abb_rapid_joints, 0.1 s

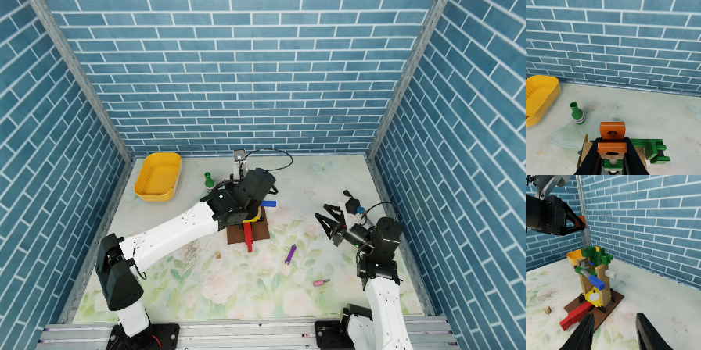R joints -15 46 24 15 -60 -5, 274 -229 257, 71 70 -6, 70 -71 -2, 40. L joints -54 104 97 -33 -55 -35, 385 11 305, 93 12 -36, 14 -99 2, 20. Camera -126 -45 914, 64 -1 -77, -2 -100 0
T_ROB_R: MoveAbsJ [-15.3,46.0,24.2,15.2,-60.2,-4.7], vmax, fine, tool0;
T_ROB_R: g_MoveTo 39.6;
T_ROB_L: MoveAbsJ [-53.8,103.6,97.3,-32.5,-55.2,-34.6], vmax, fine, tool0;
T_ROB_L: g_MoveTo 19.8;

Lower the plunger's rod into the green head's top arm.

T_ROB_R: g_MoveTo 40.1;
T_ROB_L: MoveAbsJ [-53.8,104.3,97.2,-33.0,-54.7,-34.3], vmax, fine, tool0;
T_ROB_L: g_MoveTo 0.0;
